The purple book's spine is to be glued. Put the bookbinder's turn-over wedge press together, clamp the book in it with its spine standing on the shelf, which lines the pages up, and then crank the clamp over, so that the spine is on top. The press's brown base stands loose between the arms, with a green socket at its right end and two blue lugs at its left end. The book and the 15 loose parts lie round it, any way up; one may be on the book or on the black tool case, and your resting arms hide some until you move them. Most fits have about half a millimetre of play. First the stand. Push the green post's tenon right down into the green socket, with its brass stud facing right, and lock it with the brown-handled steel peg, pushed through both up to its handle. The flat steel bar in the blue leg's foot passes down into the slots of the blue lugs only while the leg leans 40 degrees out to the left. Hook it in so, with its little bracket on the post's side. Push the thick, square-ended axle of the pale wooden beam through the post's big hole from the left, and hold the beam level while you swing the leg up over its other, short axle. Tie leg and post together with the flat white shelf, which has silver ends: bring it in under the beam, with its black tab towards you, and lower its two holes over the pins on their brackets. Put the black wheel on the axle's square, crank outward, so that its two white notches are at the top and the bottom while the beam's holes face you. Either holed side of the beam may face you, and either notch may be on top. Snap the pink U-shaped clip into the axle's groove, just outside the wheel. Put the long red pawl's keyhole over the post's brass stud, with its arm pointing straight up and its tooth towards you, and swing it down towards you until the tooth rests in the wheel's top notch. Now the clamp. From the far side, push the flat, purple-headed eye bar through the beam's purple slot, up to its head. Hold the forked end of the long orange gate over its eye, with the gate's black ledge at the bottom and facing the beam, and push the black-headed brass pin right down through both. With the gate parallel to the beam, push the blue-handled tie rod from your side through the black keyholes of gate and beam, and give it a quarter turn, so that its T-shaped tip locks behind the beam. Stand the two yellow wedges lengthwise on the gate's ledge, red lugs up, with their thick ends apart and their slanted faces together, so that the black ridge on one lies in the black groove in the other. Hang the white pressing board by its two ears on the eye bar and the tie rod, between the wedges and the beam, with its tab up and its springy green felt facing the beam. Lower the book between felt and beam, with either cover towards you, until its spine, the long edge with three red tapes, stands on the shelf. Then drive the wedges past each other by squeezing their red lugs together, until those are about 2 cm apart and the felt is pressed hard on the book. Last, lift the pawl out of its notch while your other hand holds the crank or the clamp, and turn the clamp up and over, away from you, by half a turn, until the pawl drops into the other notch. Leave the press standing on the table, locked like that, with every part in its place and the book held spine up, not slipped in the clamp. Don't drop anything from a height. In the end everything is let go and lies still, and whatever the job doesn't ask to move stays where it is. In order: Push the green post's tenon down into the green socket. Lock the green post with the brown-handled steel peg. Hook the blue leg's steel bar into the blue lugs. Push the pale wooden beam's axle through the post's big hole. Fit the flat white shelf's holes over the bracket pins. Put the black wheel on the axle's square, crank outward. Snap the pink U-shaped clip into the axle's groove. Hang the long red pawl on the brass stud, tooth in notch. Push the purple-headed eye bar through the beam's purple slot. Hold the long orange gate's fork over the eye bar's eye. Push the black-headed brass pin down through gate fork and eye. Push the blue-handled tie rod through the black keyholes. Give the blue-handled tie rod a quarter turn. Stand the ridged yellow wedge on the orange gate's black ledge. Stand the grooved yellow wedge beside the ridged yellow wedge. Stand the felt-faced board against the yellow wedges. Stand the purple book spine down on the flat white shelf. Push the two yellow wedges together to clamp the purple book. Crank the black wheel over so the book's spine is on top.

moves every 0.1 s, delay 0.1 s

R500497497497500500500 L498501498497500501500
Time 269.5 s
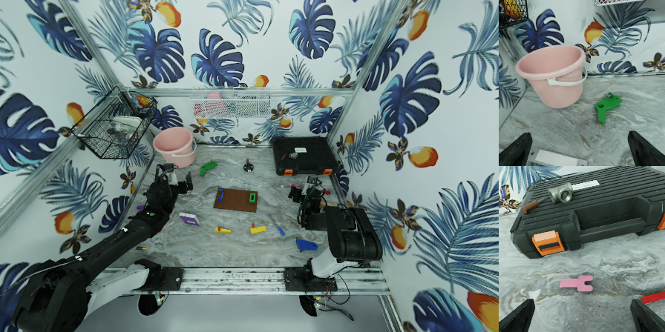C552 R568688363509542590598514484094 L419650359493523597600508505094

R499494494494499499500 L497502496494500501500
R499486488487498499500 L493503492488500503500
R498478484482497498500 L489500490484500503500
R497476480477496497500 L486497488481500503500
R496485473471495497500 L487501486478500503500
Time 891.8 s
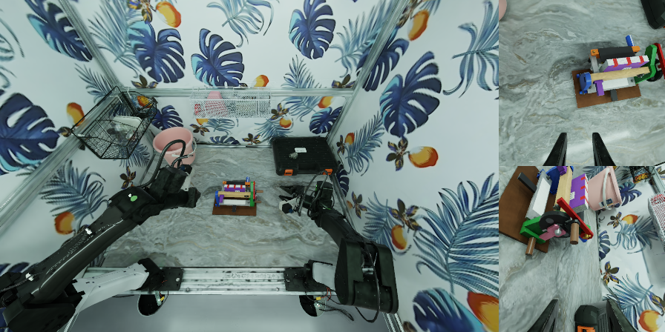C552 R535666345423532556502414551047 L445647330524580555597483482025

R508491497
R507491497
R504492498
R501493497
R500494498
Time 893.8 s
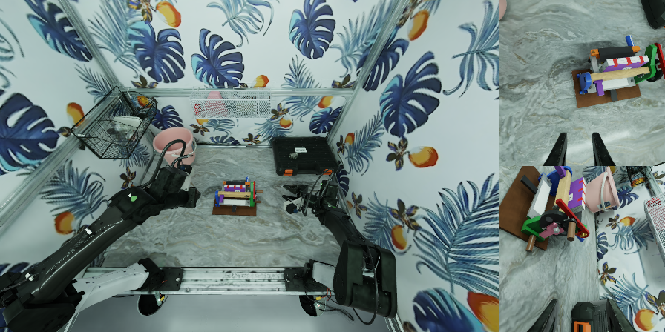C552 R538664344422531555501413550047 L445647330524580555597483482025

hold
hold
hold
hold
hold
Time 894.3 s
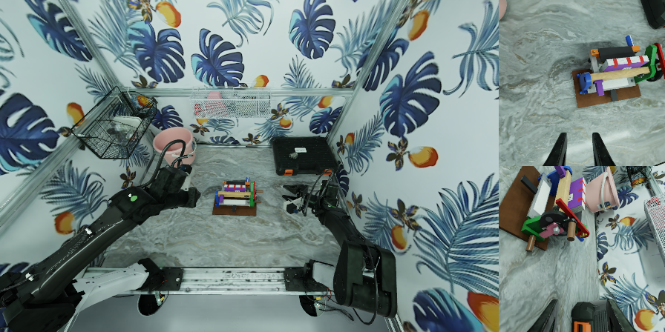C552 R538664344422531555501413550047 L445647330524580555597483482025

done
